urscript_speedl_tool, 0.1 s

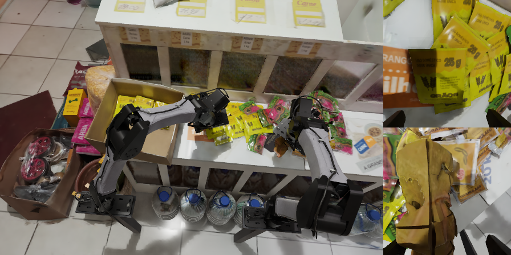R 409 779 430, 35 88 32, 69 -1 -72, 91. L 110 826 525, 31 89 34, 92 -36 11, 92. Camera 919, 2 85 52, 100 -2 0

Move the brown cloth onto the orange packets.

speedl(in_tool([-0.031, 0.008, 0.069, -0.10, 0.05, 0.23]), a=5) # right
rq_move(0) # right
speedl(in_tool([0.000, 0.000, 0.000, 0.00, 0.00, 0.00]), a=5) # left
rq_move(0) # left
